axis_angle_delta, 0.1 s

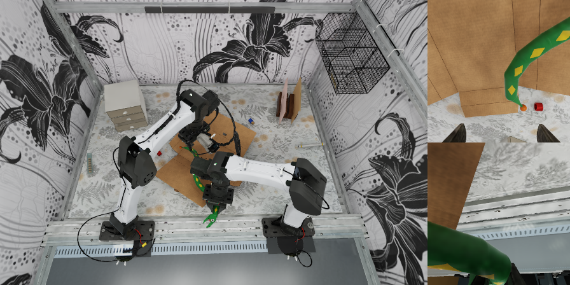R 50 -27 100, -42 9 -90, -22 -98 0, 19. L 312 54 160, 7 8 -99, -73 68 1, 63. Camera -151 1 936, 50 -3 -87, -3 -100 2

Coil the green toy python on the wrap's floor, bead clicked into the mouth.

right gripper: 0.0
left position: 0.3 0.4 -0.7; rotation: 0.57 -0.76 0.31 6.6; gripper: 6.2
